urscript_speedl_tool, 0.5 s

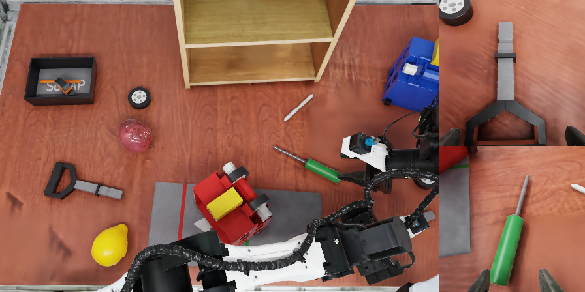R 266 807 280, -74 65 19, 24 0 97, 45. L 323 821 132, 64 73 23, 34 -1 -94, 94. Camera 855, 0 93 37, 100 0 0

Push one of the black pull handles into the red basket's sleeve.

speedl(in_tool([0.000, 0.000, 0.000, 0.00, 0.00, 0.00]), a=5) # right
rq_move(132) # right
speedl(in_tool([-0.001, 0.000, 0.000, 0.01, 0.00, 0.01]), a=5) # left
rq_move(1) # left
